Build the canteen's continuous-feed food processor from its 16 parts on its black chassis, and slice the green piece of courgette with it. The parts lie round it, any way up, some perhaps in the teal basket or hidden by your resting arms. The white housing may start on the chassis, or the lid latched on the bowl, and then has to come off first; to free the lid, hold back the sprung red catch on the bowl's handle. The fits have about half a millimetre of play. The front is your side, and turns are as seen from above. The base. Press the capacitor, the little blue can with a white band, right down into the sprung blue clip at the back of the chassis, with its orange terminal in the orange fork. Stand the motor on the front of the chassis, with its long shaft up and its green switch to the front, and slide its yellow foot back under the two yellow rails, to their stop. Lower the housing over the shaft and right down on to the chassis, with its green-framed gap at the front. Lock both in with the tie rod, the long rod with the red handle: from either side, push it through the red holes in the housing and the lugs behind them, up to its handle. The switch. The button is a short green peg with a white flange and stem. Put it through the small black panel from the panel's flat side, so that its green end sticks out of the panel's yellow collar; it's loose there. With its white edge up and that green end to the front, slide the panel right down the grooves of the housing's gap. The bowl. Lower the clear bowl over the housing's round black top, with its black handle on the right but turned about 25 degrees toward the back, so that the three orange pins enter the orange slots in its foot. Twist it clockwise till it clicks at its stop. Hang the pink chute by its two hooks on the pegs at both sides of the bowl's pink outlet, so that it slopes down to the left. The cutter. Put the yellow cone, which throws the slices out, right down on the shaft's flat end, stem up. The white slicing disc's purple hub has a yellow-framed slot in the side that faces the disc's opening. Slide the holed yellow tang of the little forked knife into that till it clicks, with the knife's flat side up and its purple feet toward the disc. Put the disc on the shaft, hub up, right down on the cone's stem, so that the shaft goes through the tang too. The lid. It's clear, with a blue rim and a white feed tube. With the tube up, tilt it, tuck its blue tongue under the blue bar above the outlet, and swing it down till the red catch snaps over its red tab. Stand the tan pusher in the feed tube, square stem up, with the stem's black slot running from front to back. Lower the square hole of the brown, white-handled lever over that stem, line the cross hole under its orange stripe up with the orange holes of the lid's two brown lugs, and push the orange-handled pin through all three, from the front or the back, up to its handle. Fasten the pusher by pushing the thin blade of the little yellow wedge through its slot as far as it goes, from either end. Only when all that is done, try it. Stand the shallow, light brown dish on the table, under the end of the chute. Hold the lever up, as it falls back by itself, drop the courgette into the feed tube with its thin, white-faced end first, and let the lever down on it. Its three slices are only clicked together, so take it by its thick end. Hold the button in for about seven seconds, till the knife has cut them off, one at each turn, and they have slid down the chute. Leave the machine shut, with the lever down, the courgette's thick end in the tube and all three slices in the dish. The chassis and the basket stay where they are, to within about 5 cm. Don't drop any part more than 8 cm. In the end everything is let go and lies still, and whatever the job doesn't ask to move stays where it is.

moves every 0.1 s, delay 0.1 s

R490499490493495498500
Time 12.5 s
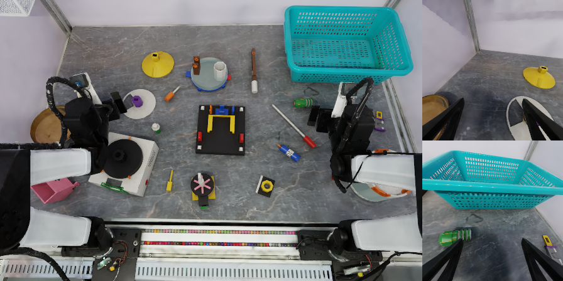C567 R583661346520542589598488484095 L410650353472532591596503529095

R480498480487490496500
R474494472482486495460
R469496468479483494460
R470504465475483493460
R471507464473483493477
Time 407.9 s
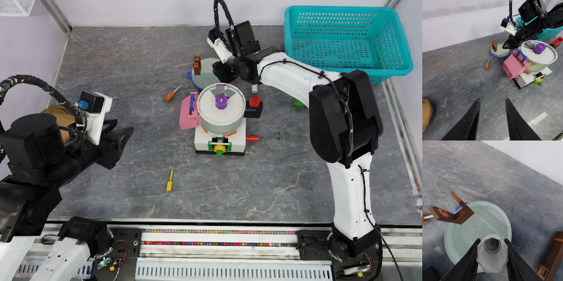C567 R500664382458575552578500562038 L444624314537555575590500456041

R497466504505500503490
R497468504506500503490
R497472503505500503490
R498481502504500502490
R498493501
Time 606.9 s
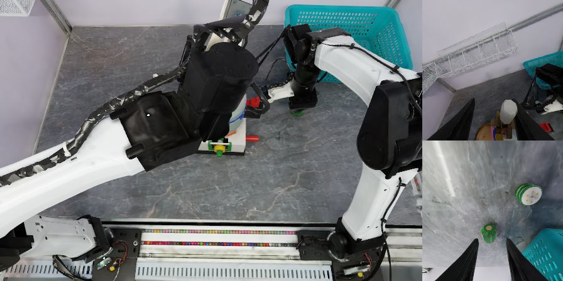C567 R557664350512599502497499600045 L497584338504521598594534489060

R500496496
R499497499
R499497501
R499498501
R499499501
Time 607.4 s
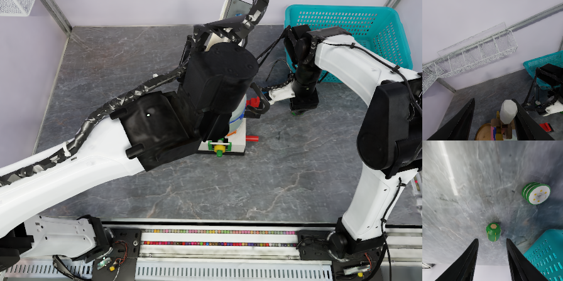C567 R557663348512599499496502600045 L497584338504521598594534489060

hold
hold
hold
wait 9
R503506503
R506512504501501500500
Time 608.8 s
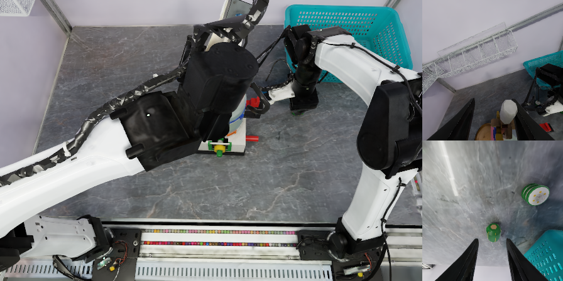C567 R557664348512599499496501600045 L497584338504521598594534489060

R506513503
R506518500
R507521496
R506522495
R505520494497500499500
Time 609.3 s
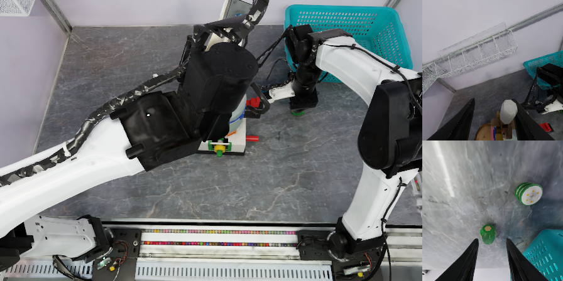C567 R558665350511599503496498600045 L497584338504521598594534489060

R505520495497500499500
R505521494497500499500
R505522494496501499500
R505523493496501499500
R505521493496501499500
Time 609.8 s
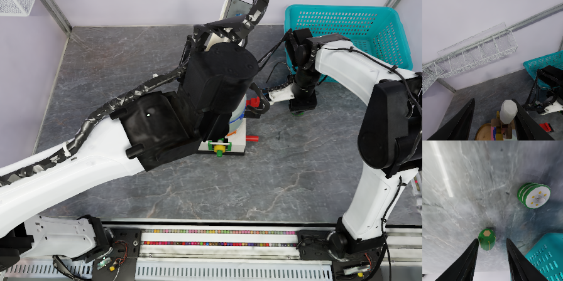C567 R558668351511599504496497600045 L497584338504521598594534489060

R505518493496501499500
R504515493496501499500
R504514493496500499500
R504514492496500499500
R504514492496500499500
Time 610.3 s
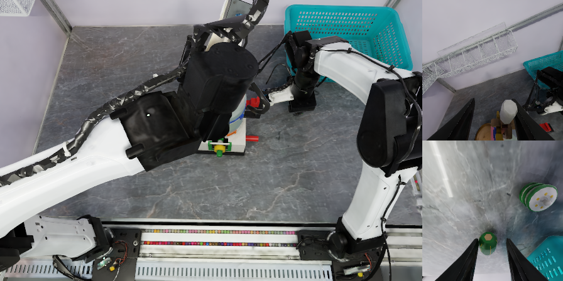C567 R558670351511599504496497600045 L497584338504521598594534489060

R504512493496501499500
R503507496
R501502499
hold
hold
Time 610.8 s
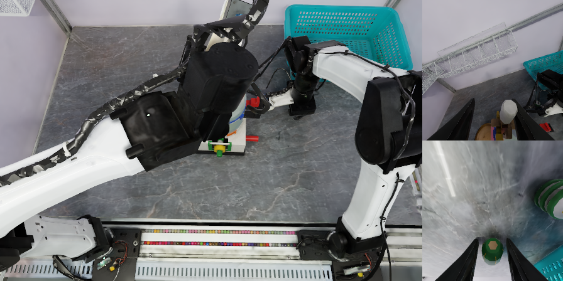C567 R559673349511599500496500600045 L497584338504521598594534489060

hold
R500499499500500500493
R500499499500500500493
R500499499500500500486
R500499499500500500486
R500499500500500500486
R500499500500500500486
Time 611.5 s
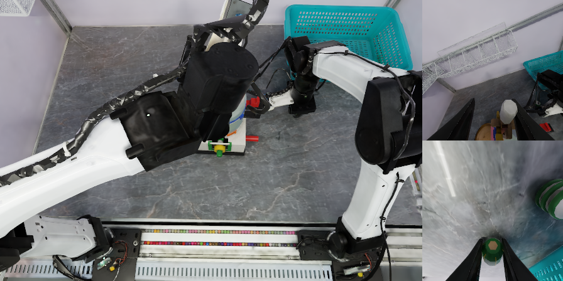C567 R559673349511599500496500600030 L497584338504521598594534489060

R500499500500500500493
R500499500500500500493
R500488499500500500493
R500477498
R500466498
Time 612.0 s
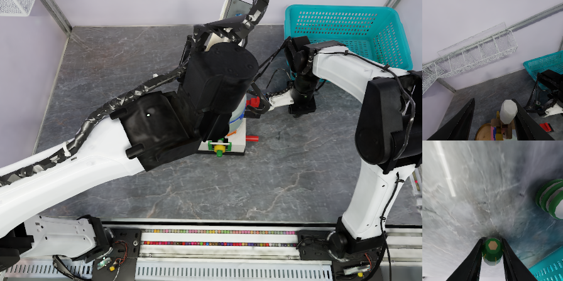C567 R559673348512599499496501600030 L497584338504521598594534489060

R499455502
R499460504503500501490
R499469503503500501490
R500480500
R500486501
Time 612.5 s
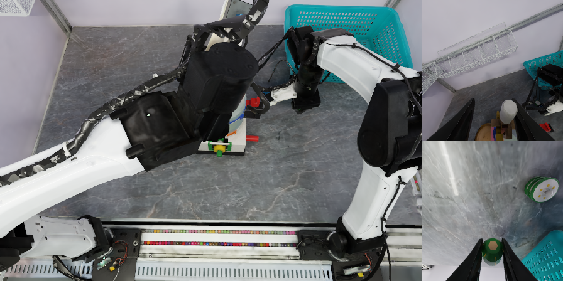C567 R559665348512599497496503600030 L497584338504521598594534489060

R499486503503500500490
R499486504504500501490
R499487505504500501490
R499489505504500501490
R499493504
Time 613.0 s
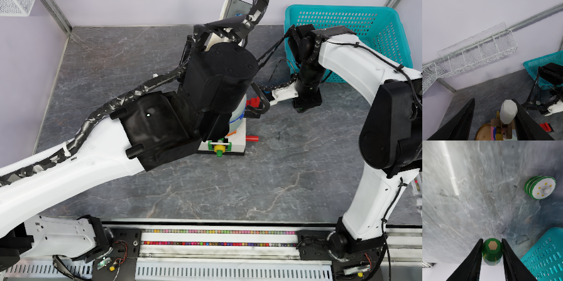C567 R559663348512599498496502600029 L497584338504521598594534489060

hold
hold
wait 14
R498497501501501508490
R496492502503503516490
R494488503505504522490
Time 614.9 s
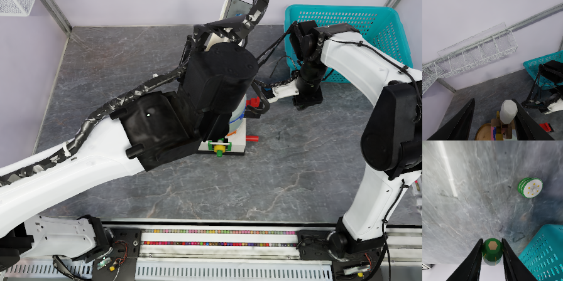C567 R559661349508600500497500600029 L497584338504521598594534489060

R492484503506504525490
R486483504507504526490
R481486506507503527490
R479489506507503528490
R478490507507503528490
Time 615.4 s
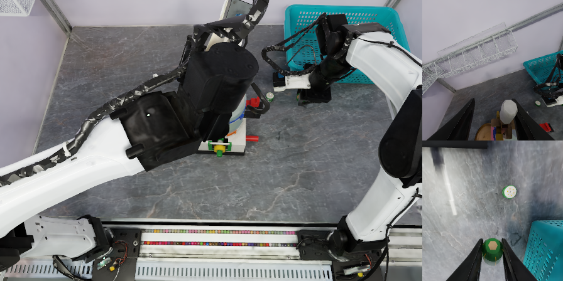C567 R558657350480598507507494600029 L497584338504521598594534489060

R477489509508504529490
R476487512509504529490
R475487513509505530490
R475487514509505530490
R475488515509505530490
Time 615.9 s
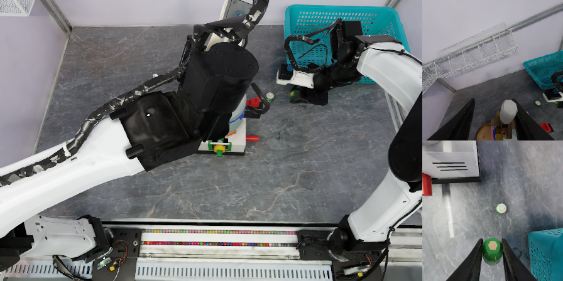C567 R552657353452587515516491598029 L497584338504521598594534489060

R475487516510505531490
R475486516511505531490
R476486516511505531490
R478485517511505531490
R479484518512505531490
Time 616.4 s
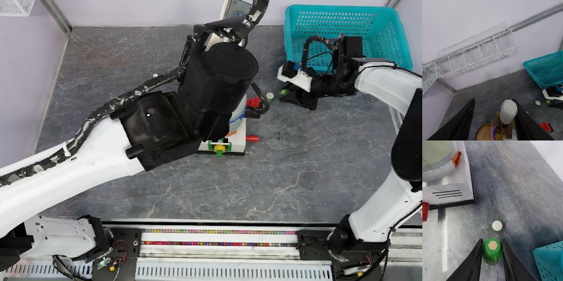C567 R545659356430566526527491596029 L497584338504521598594534489060

R481486517512505531490
R483489515512504531490
R488489513510502524490
R491492511509502522490
R492491510509502521490
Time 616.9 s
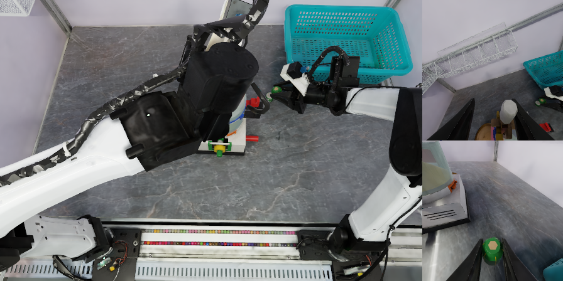C567 R540660360416540538538493592029 L497584338504521598594534489060

R493494506509501520490
R494496504508501520490
R495494503509501520490
R495492502510501520490
R497490500509500514490
